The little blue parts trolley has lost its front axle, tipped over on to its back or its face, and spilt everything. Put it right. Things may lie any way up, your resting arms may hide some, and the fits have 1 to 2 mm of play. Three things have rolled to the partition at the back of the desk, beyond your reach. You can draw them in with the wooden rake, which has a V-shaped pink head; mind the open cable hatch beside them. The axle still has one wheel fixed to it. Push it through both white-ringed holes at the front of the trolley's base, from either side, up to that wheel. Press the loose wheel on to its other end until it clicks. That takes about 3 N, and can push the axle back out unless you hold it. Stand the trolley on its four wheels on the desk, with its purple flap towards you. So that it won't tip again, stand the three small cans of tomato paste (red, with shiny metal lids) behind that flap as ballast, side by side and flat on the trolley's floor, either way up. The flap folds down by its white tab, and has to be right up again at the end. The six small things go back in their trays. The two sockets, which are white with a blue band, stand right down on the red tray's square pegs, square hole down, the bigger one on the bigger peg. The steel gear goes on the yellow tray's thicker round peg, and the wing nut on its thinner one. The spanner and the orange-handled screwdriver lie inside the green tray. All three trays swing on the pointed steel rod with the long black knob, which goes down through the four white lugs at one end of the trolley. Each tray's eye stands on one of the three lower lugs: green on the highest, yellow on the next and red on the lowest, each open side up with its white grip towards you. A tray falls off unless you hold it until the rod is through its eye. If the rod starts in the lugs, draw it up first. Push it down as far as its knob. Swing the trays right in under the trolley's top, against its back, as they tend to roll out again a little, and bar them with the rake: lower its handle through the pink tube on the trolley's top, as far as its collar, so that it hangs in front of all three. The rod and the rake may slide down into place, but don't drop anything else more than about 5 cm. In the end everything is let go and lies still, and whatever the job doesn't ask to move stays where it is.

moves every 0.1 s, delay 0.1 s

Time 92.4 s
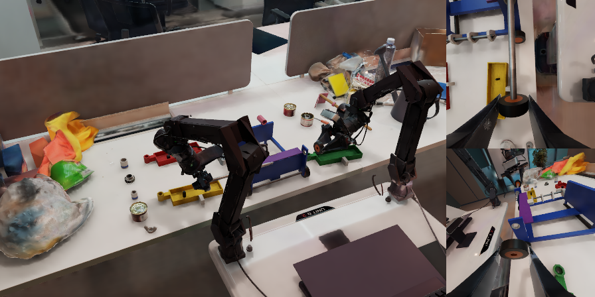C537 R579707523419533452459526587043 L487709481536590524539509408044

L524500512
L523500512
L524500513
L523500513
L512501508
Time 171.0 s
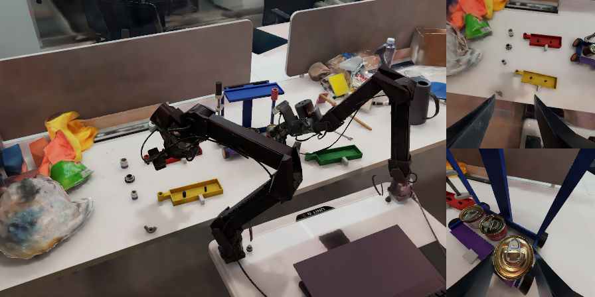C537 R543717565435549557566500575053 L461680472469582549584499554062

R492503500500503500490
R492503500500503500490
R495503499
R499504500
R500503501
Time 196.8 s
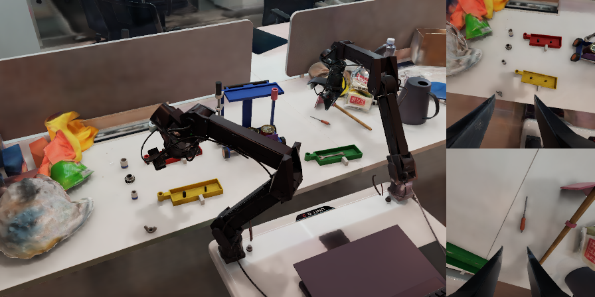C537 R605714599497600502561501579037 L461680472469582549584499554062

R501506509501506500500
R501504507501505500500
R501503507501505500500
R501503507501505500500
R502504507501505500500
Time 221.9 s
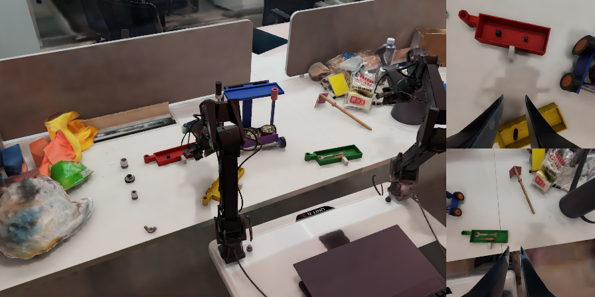C537 R639680552483582555596500530017 L476717525476591533581500559034

L486497515502509500500
L487499515502509500500
L487499515502508500500
L488498513502507501500
L491498512502506501500
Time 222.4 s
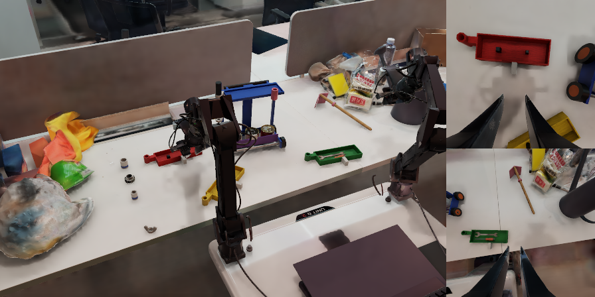C537 R639680552483582555596500530017 L470718529480591536587500550034

L492498511502505500500
L493497510502504500500
L494496510503504500500
L494497509502504500500
L494497509502503500500
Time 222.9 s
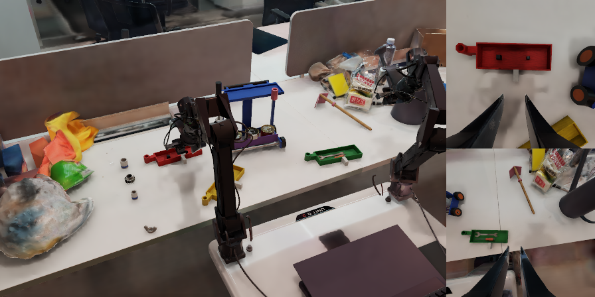C537 R639680552483582555596500530017 L466719532482591537589500545034

L497497507502502500500
L499496505
L500496505
L500496505
L500496504
L500496504
L499496504
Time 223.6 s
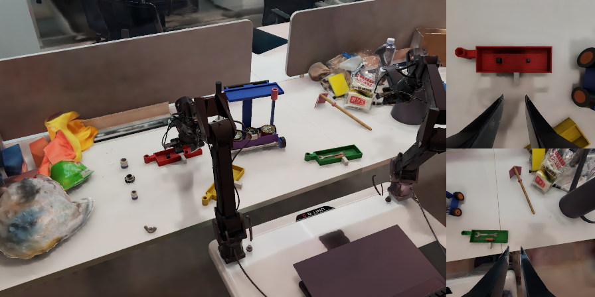C537 R639680552483582555596500530017 L466719533483591537590499544034

L499497503
L499498502
hold
hold
L498511505
L496521509
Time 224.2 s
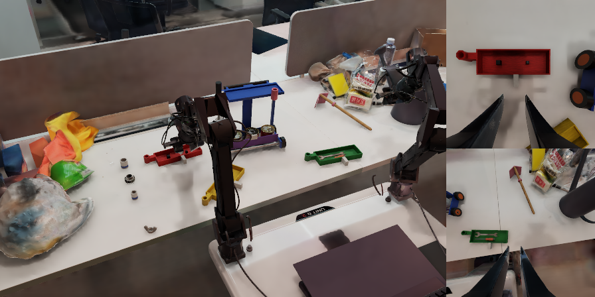C537 R639680552483582555596500530017 L465719534483590539590499543034

L496520508
L497518506
L497515506
L497516505
L498513504
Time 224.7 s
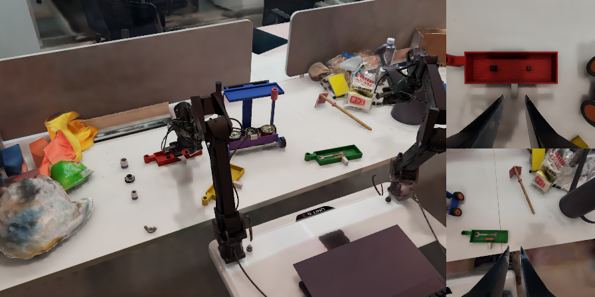C537 R639680552483582555596500530017 L463727538483591539590499543034

L498510503
L499509502
L499508503
L499509503
L499509502
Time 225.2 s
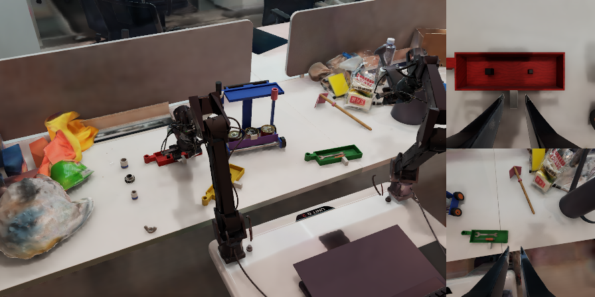C537 R639680552483582555596500530017 L463731539483591539590499543034

L499506502
L499503501
L500502501
L500501500500500501466
L500501500500500501466
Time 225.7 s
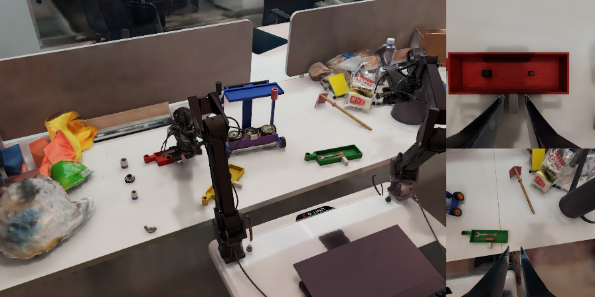C537 R639680552483582555596500530017 L462732540483590539590499543021

L500502499500500500479
L500502499500500500489
L501502499500500500489
L501502499499500500489
L500502499
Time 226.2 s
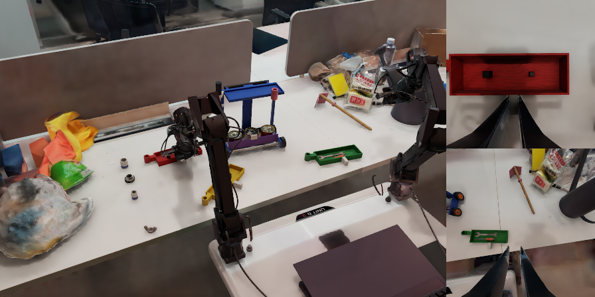C537 R639680552483582555596500530017 L462732540482590539590499543012

L500502498
L501501499
hold
L500501499
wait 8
L502488497500497500490
L504475495500493500490
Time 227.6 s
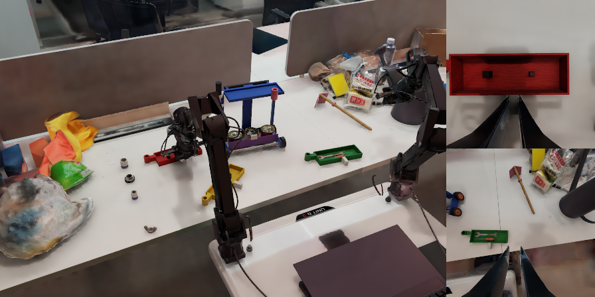C537 R639680552483582555596500530017 L462732540482591538590499544012

L509473488501485500490
L513473489503481501490
L516482485503478501490
L516488481502477501490
L508490489503484501490
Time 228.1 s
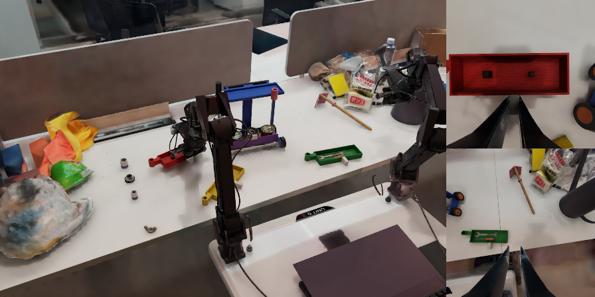C537 R639680552483582555596500530017 L470726531474592530576500565012

L506492491504485501490
L507494491504485502490
L508494490503485502490
L504493497503490502490
L501495498503491502490
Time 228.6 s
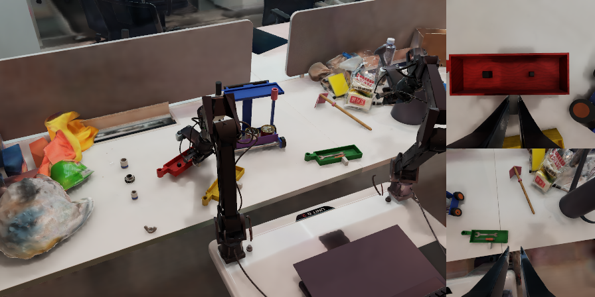C537 R639680552483582555596500530017 L476726526469592525562500578012

L500498498503492502490
L500499497503492502490
L501498498503492502490
L500498499503492502490
L500499499503493502490
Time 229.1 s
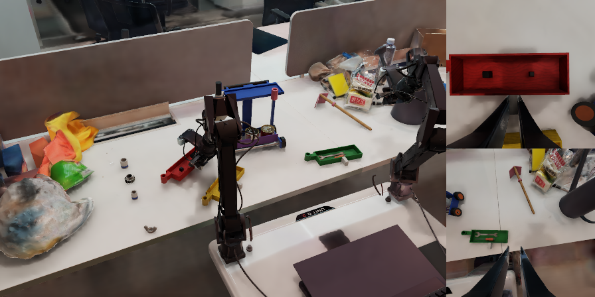C537 R639680552483582555596500530017 L477727524466592522553500585012

L500499499502494502490
L499498500502496502490
L497496502502497502490
L496496502502498503490
L497495503502499503490
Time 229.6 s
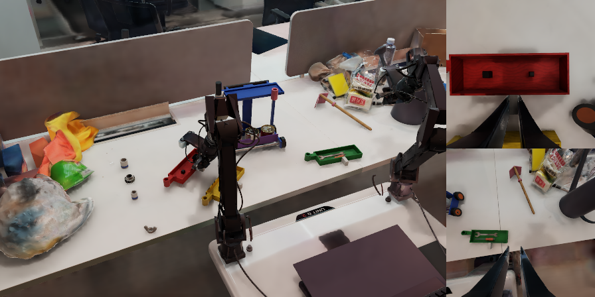C537 R639680552483582555596500530017 L478728523465592520549500587012

L497495503502499502490
L497495503502499502490
L497496503
L498496503
L499497503
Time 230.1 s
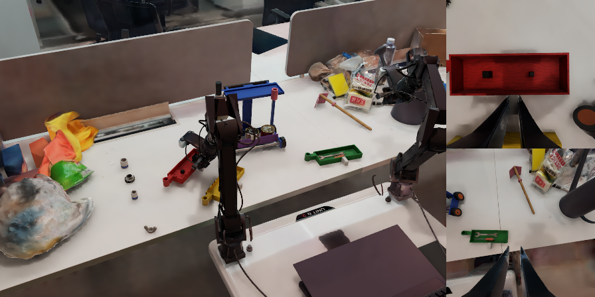C537 R639680552483582555596500530017 L477728523463591520548500588012

L499497502
L499498502
hold
hold
hold
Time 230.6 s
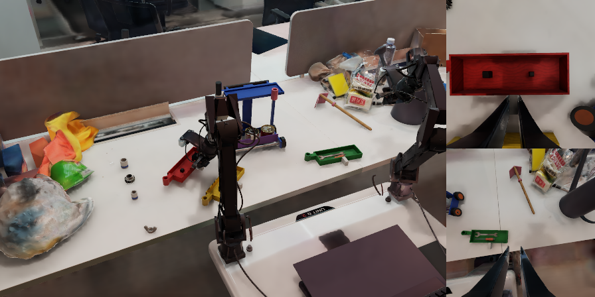C537 R639680552483582555596500530017 L477727524463591521548499588012

hold
L500504500
L500507500
L500510499
L501511498
L501511498
L500511498
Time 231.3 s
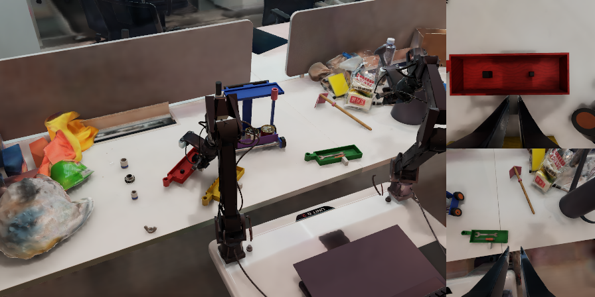C537 R639680552483582555596500530017 L477729524463590522548498588012

L500510498
L500508498498500500514
L500505498499500500512
L501504498499500500510
L502504498
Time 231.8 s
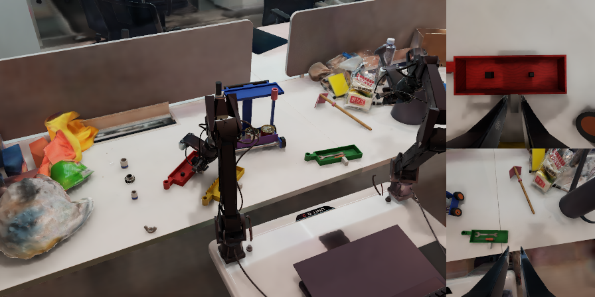C537 R639680552483582555596500530017 L477731525462590522548499588022

L501504497
L501504497
L501503498
L501502499
hold
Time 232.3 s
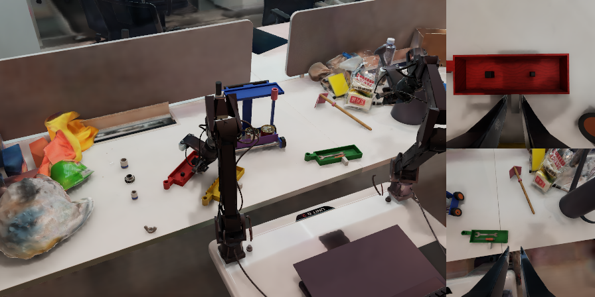C537 R639680552483582555596500530017 L477732524462590521548500588022

hold
L504486498
L506471496
L495468488502505501506
L483475481504509503506
L477485477503511504500
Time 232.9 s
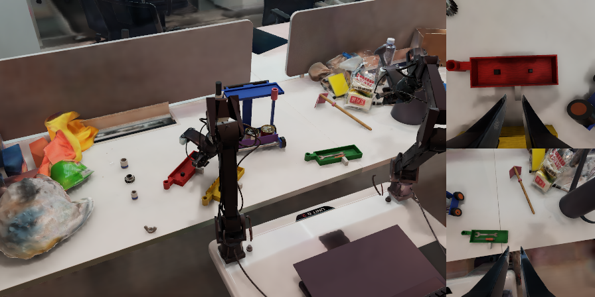C537 R639680552483582555596500530017 L475723519463590524552499585027

L476488480503512504506
L474490481504512504506
L472491479504512504500
L483493489503509503500
L483493489503509503506
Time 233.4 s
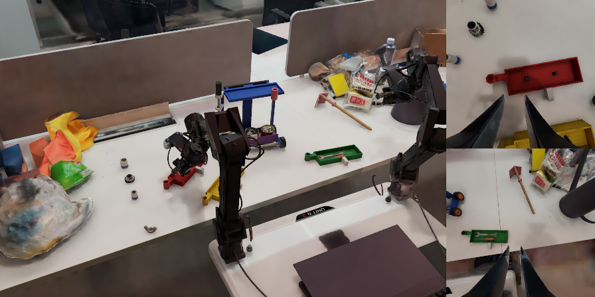C537 R639680552483582555596500530017 L463719508462587533563498577033

L478494485504511503506
L470493478504511504500
L482494490503509503500
L483494490503510503506
L478495485504511503506
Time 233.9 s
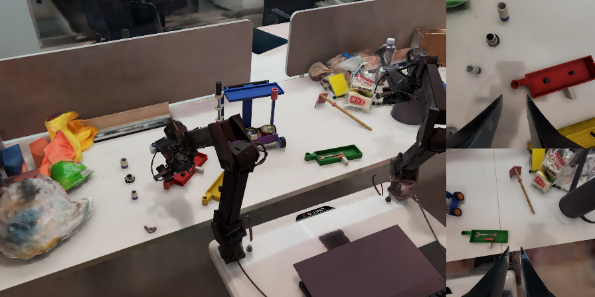C537 R639680552483582555596500530017 L454718500465585540573497568040

L470494479504511504500
L482495490503509503500
L483495491504510504500
L478496486504512504500
L473496482504511504500
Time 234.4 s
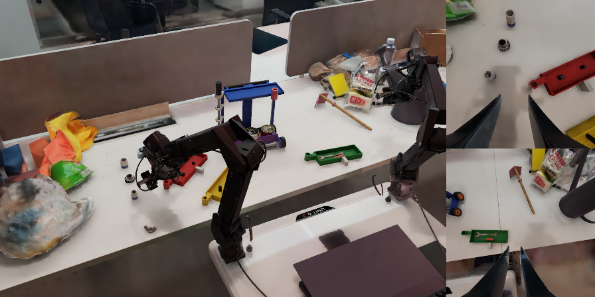C537 R639680552483582555596500530017 L443718490467582547580498560043

L481496490503510503500
L484496496504510504500
L486498497504509504500
L486498497504508503500
L487496499503507503500
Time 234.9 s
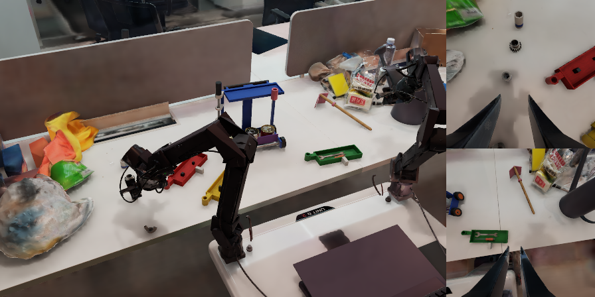C537 R639680552483582555596500530017 L435719485471580553586498551043

L489496500503507503500
L492497501503506503500
L493497501503505502500
L492496501503505502500
L491496500503505502500
